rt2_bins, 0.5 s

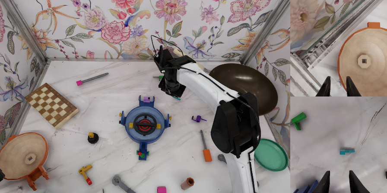R 477 -126 79, 33 -17 -93, -51 -86 -2, 33. L 119 482 103, 39 34 -86, 72 -69 5, 27. Camera 8 8 696, 58 -1 -81, 0 -100 1

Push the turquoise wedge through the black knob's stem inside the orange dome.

0 128 128 128 128 128 128 164 128 128 128 128 128 128 179
